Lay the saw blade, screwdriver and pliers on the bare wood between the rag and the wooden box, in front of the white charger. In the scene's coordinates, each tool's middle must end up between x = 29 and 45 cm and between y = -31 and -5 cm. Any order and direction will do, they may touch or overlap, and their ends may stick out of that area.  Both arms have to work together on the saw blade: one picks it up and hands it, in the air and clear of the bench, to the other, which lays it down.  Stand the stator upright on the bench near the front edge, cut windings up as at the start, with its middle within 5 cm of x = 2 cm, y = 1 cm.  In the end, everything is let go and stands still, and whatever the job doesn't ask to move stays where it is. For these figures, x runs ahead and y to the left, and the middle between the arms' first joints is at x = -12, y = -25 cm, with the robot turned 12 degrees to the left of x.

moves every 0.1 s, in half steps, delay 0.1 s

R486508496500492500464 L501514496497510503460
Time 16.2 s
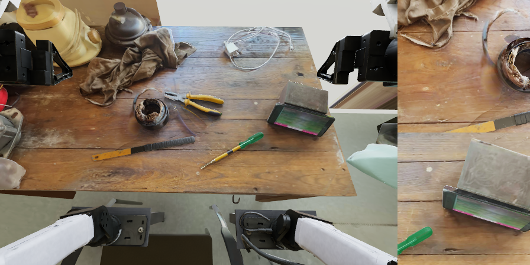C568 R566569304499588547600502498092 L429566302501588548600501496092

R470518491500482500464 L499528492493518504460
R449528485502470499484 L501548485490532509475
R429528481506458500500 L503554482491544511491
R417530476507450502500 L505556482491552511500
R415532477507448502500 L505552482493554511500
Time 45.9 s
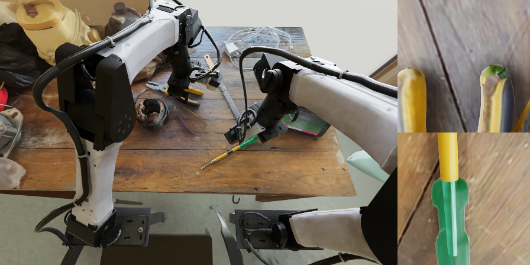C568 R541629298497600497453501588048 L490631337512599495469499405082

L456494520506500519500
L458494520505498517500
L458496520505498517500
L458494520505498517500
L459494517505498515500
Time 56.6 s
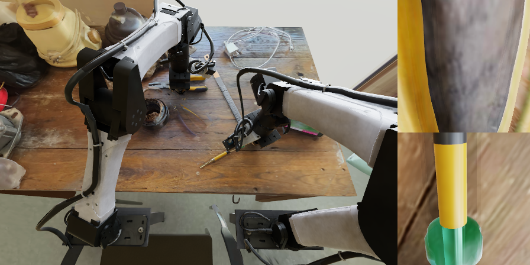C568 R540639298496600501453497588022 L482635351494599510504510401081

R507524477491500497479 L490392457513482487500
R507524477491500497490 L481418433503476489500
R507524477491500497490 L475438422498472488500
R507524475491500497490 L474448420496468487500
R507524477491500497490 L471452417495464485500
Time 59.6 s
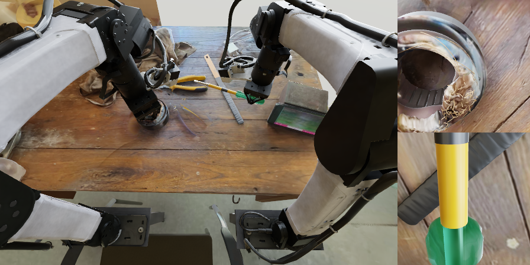C568 R539622325496600497540504592022 L463611309504600503557500418067

R514484569508562498490 L502498493
R516482568508562498490 L502498493
R516482568508562498490 L502498493
R516500564508556498490 L502498493
R517516553508548498490 L502498493
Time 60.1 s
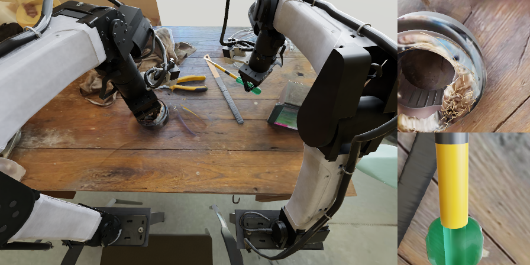C568 R538622336496600498568504573022 L463611309505600503557499418067

R518524543508538498490 L503496495
R517514539508530498490 L501498497
R516508531508522498490
R517506526510516497490
R516504524510510497490
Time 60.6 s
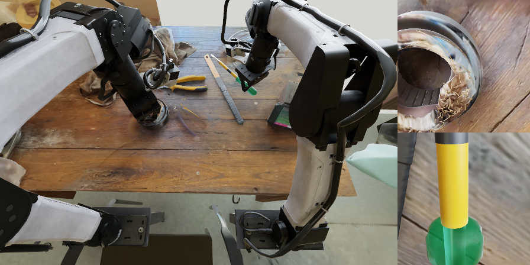C568 R538628340497600498580504560022 L463611309506600503558499418067

R519508515505508496490
R520514508503508497490
R519518507503508497490
R518518505501508497490
R519510507501506496490
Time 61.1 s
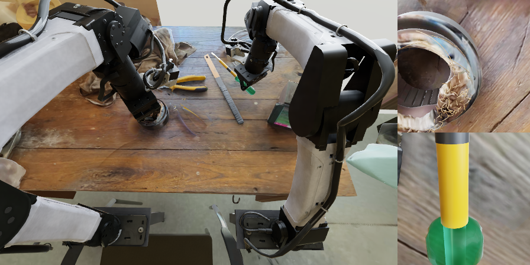C568 R538631342496600501580503559022 L463611308506600503558499419067

R520504508501506497490
R520502508503506497490
R520500508503506497490
R520500508503506497490
R520498508503506497490
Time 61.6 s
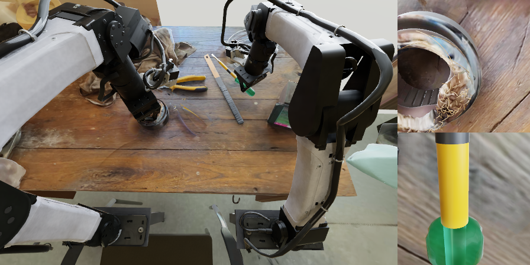C568 R538632342497600500581503559022 L463611308506600503558499419067

R518498509503506497490
R518498509503506497490
R520498508503506497490
R520498508503506497490
R520498508503506497490
R518498509503506497490
R520498508503506497490
R515498508503506497490
R513498506
R510498505
R510498505
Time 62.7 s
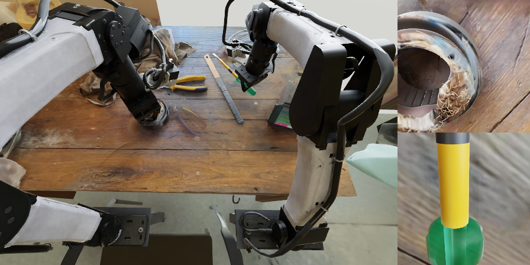C568 R539632342497600501581502558022 L463611308506600503558499419067

R510498505
R510498505
R510498505
R510498505
R509498503
R507498502
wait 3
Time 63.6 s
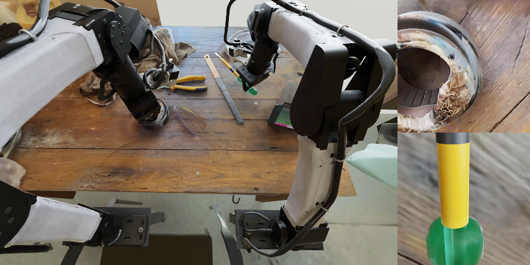C568 R541632342498600501582501557022 L463611308506600503558499419067

hold
R500510500 L505520503
R500520500 L511540507
R500526500 L512564505
R501526497 L513580502
R501528497 L511594496492500502500
R501532496 L510600493489500504500
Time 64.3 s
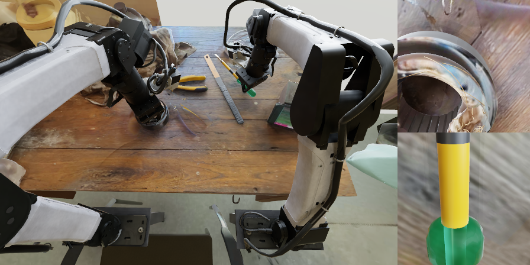C568 R540636343498600503582500557022 L464619312508599508559502419067

R501532497 L509592489489502504500
R501534497 L509580489489502504500
R501528496496498499529 L509554489490502503460
R501518496496500499529 L507534489490502503460
R503516495496500499521 L508522491492502502460
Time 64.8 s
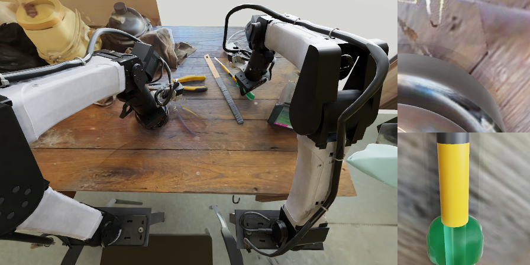C568 R540639343498600504582500557039 L465632312508599506559500420038

R503516495 L500520494493502504469
R503516495 L500520494493502504469
R503516495 L500520494493502504469
R501516496 L500520494493502504490
R501516496 L500520494493502504490
R501492496 L500520494493502504490
R501468496 L500520494493502504490
R500438500 L500520494493502504490
R499412515 L500520494493502504490
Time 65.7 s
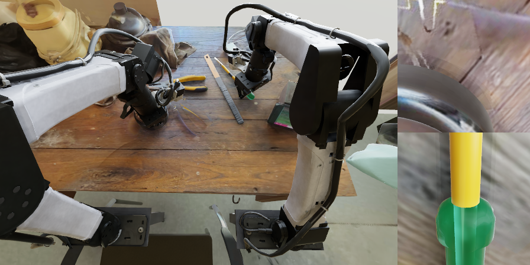C568 R541638341498600499582502557050 L466632311509599506559500419032

R498404521509500501500 L500518494493502504490
R498398520513498502500 L504506505499502503490
R498394520518500503500 L509492516503502501490
R497392518520500502500 L512482524504502501490
R497368518528498503500 L513440527506502500490
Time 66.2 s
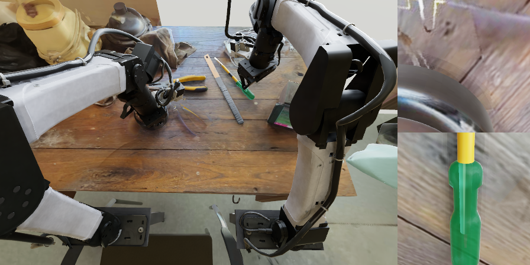C568 R541624341498600498582503557050 L466632311508599506559500420032

R497346518537498505500 L514400531510502499490
R498350513537500505500 L507366521514500498490
R497366511535500504500 L502342520524498496490
R498410507524498503500 L493364504530494495490
R499444503515498501500 L481384485534490493490
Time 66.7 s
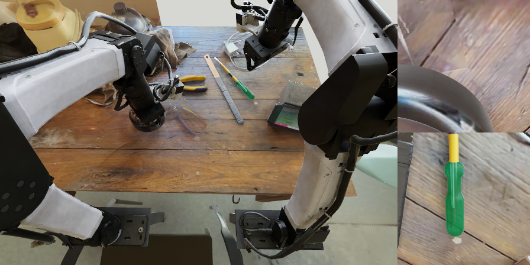C568 R540604344496599514582495556050 L465624307506600495560492420031

R500462500509498501500 L473408467530488495490
R500462500509498501500 L466436446520488498490
R498462501509498501500 L459454438515486500490
R499462503511500501500 L458458440515486500490
R499462503511500501500 L457456444516486499490
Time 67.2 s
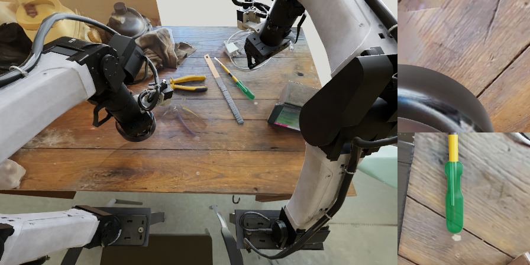C568 R541603343496599514582495556050 L460617294507600499564494423031

R499462503511498501500 L458456446517486501490
R499462503509498501500 L460460446517488501490
R499462503509498501500 L464474453515488501490
R499462503511498501500 L468484466515490501490
R499466503511498501500 L473490475513492502490
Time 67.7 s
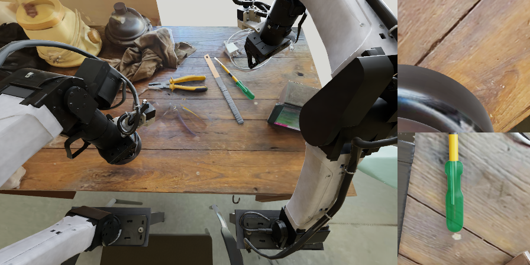C568 R541603343496599514582495556050 L452616279507600498570494429031

R499468503509498501500 L477490482513494502490
R499468503509498501500 L483484493515496501490
R499468503509498501500 L487486504515498501490
R499468503509498501500 L491488511517498501490
R499468503509498501500 L492492515516500503490
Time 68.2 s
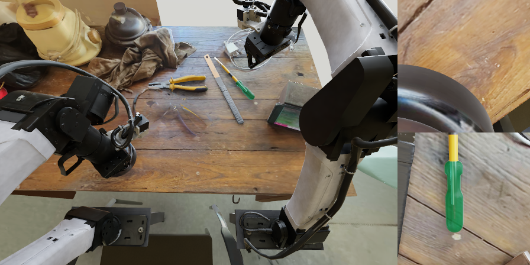C568 R541603343496599514582495556050 L449619273507600497573493432031

R499468503509500501500 L493492519518500503490
R500472500509500501500 L494490521518500503490
R500478500 L493490519518500503490
R499486498 L493486519515500501490
R500494500 L494480521518500503490
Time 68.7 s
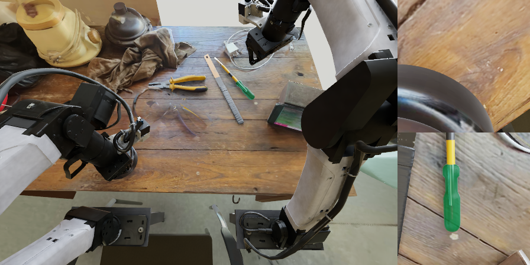C568 R541599344496598518582493556050 L449623272507600497573493432031

R500496500 L495476523518500503490
R500496500 L495476523518500503490
R500496500 L494474521518500503490
R500496500 L495474523518500503490
R500496500 L495474523518500503490
R500496500 L495474523518500503490
L495474523518500503490
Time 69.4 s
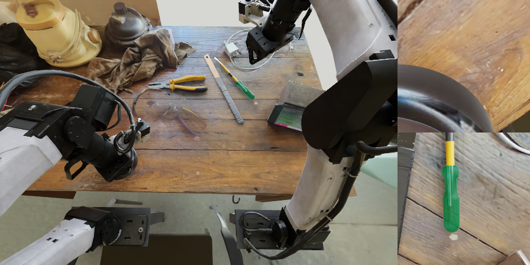C568 R541599344496598518582493556050 L449623272507600497573493432031

L495474523518500503490
L495474523518500503490
L495474523518500503490
L494476521515500501490
L495482518511500503490
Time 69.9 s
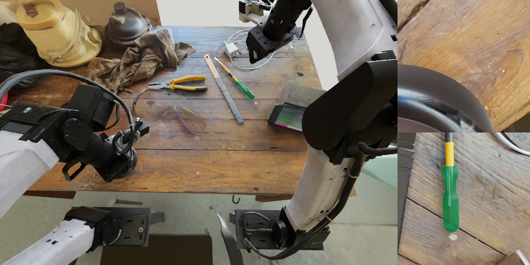C568 R541598344496598519582493556050 L449622273507600500573495432031

L497484518509500501490
L497486518507500502490
L497486518507500502490
L498502520507500502490
L497518524507500502490
L494534521
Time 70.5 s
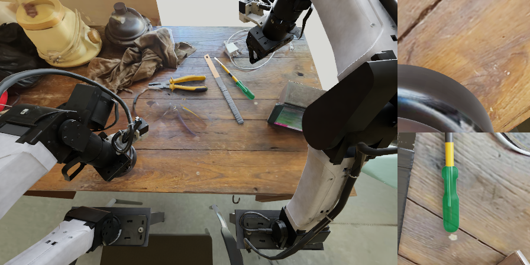C568 R541599344496598519582493556050 L449622275507600504573498432031

L492546507
L491544497492500502490
L492536496494502502490
L494528500
L496526499
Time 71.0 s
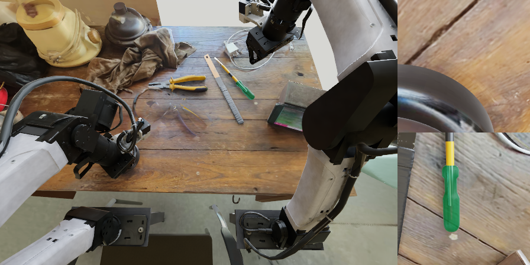C568 R541599344496598519582493556050 L448629277507600505574499433031

L497520497497504503527
L497514497497504503527
L497508497496504501521
L501510491494504500500
L503510491493504498500
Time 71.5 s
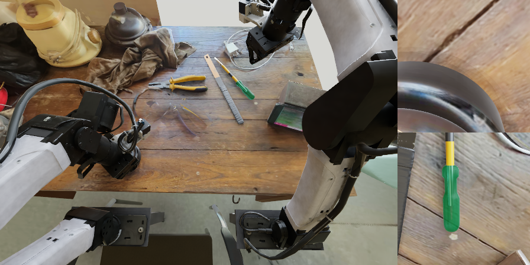C568 R541599344496598519582493556050 L447631278505600508574502433057

L503510491493502498500
L503484491493502498500
L503456491493502498500
L504416492495504497500
L505394496495504497500
L506384498
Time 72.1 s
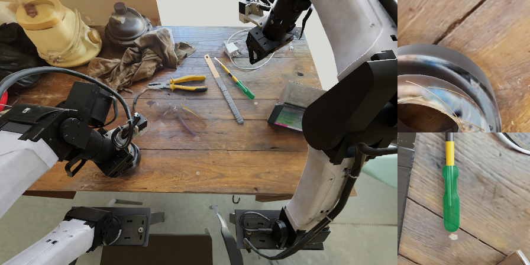C568 R541599344496598519582493556050 L447620277505600507574502433057

L504382501
L506406500495502497500
L507430502493502498500
L506472498489502499500
L505498496489504499500
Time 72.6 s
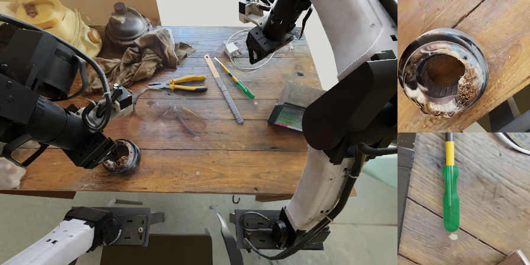C568 R541599344496598519582493556050 L447596278505599511574504433057

L504512492487504498500
L504514492485502499500
L504514492485504499500
L504514492487502498500
L504512492487502498500
L504512492487502498500
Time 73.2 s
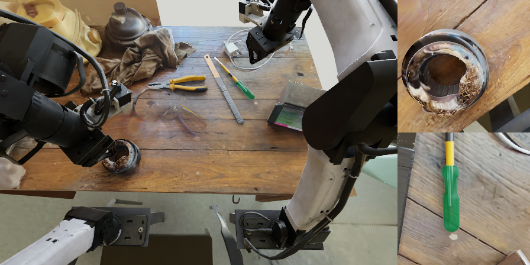C568 R541599344496598519582493556050 L447595279505599511574504433057

L504512492487502498500
L504512492487502498500
L504512492487502498500
L505510496491502499500
L505506496495502497500
L505504496
L505504496
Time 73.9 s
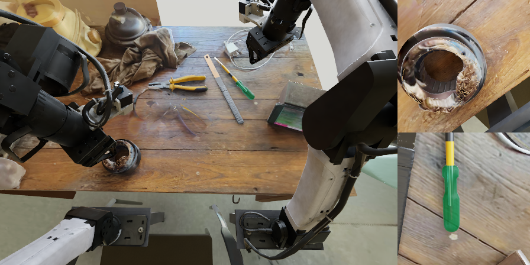C568 R541599344496598519582493556050 L447596278504600507574501432057

L505502496
L505504496
L505502496
L505504496
L505504496
L505504496
L503502497
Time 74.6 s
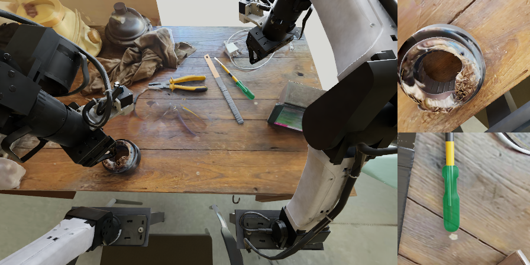C568 R541599344496598519582493556050 L447596278505600507573501432057

L503504497
L503502497
L503502497
L503504497
L504504499
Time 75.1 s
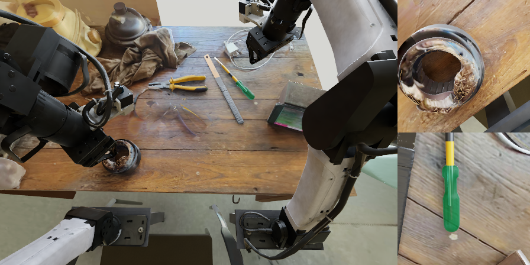C568 R541599344496598519582493556050 L447596278505600507573501432057

L504502499
L503502497
L503502497
L503502497
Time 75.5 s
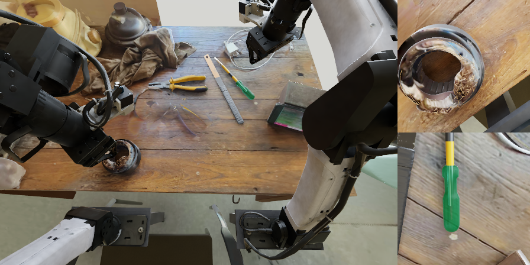C568 R541599344496598519582493556050 L447596278505600506573501432057

L504502499
L504502499
done
